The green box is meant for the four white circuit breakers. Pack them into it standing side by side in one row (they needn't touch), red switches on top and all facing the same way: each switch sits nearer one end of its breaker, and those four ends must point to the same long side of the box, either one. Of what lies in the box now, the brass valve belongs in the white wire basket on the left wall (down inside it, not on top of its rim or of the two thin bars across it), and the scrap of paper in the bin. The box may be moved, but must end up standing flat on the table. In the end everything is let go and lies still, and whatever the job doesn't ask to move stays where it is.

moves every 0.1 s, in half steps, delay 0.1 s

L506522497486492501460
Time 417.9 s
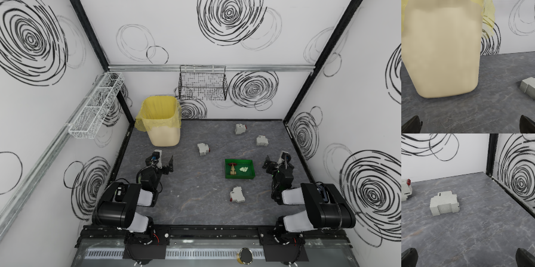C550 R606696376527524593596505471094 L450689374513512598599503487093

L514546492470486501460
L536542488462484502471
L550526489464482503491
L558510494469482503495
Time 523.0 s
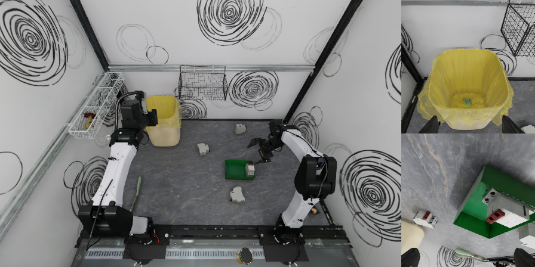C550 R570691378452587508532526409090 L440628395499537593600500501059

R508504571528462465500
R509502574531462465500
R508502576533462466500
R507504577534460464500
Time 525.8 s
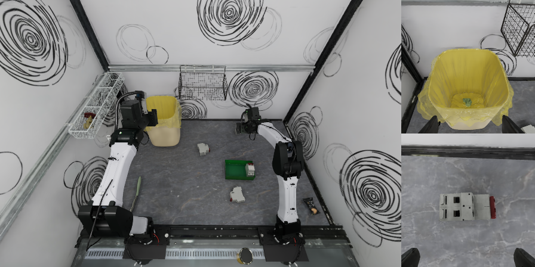C550 R570700433493580559600505505090 L440628395499537593600500501059

R500506530514498492500
R501502528513500493500
R500498525512500495500
R498498524511500497500
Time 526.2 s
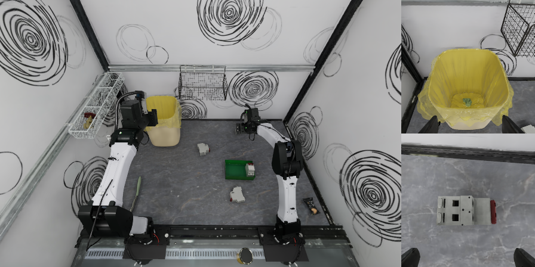C550 R570701434494580560600502507090 L440628395499537593600500501059

R498500524511500497500
R497500521511500497500
R498498515508500498500
R500496509
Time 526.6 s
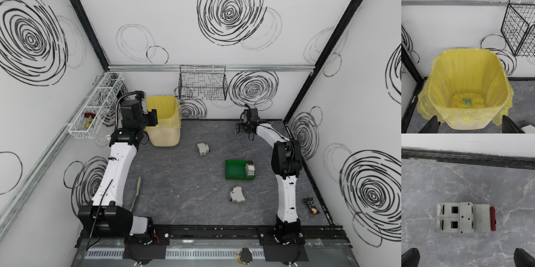C550 R570701436495578563600501508090 L440628395499537593600500501059

R500496504
hold
hold
hold
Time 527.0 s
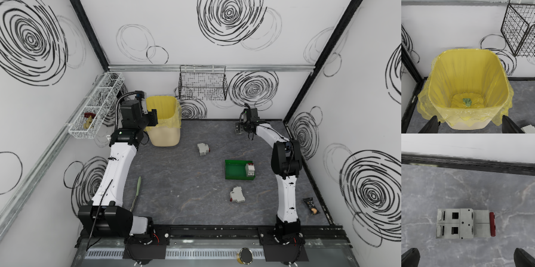C550 R570701437495576565600500508090 L440628395499537593600500501059

hold
R497522514
R496538528500498500500
R495542534
R495532534
R496510532505500503500
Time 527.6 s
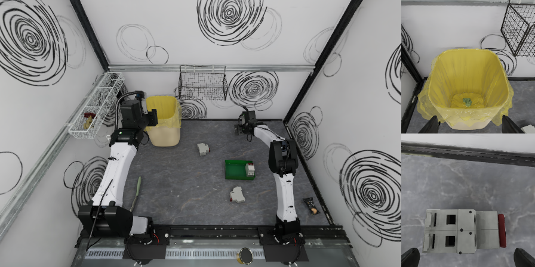C550 R570710439496579562600499508090 L440628395499537593600500501059

R495492534510500503500
R496488532510500503500
R497492526507500504500
R497492521505500503500
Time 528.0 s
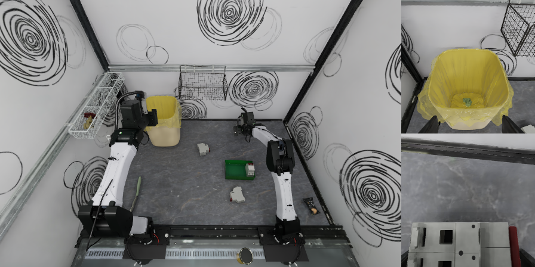C550 R569714441496578562600499508090 L440628395499537593600500501059

R498492520505500503500
R498492520505500503500
R498492520507500504500
R498494520505500503500
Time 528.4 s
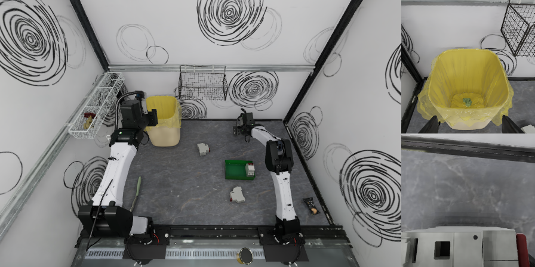C550 R569716442496578562600499508090 L440628395499537593600500501059

R499490518505500503500
R500486516505500503500
R499482513505500503500
R498478515507500504500
